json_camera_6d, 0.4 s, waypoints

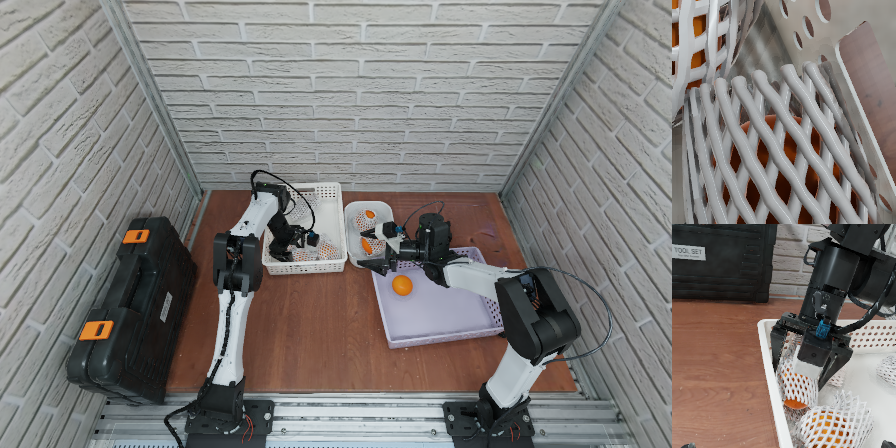R 75 65 862, -97 -3 24, 15 -84 51, 80. L -127 102 1022, 32 75 57, -36 66 -66, 73. Camera 897, 0 -63 -78
{"right": {"position": [0.075, 0.065, 0.862], "rotation": [-0.187, -0.535, -0.824, 0.148, -0.845, 0.515], "gripper": 0.080}, "left": {"position": [-0.127, 0.102, 1.022], "rotation": [0.876, -0.011, -0.483, -0.358, 0.657, -0.664], "gripper": 0.073}}

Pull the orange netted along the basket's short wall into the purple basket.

{"right": {"position": [0.075, 0.065, 0.862], "rotation": [-0.187, -0.535, -0.824, 0.148, -0.844, 0.515], "gripper": 0.080}, "left": {"position": [-0.124, 0.099, 1.020], "rotation": [0.877, -0.013, -0.480, -0.352, 0.663, -0.661], "gripper": 0.048}}
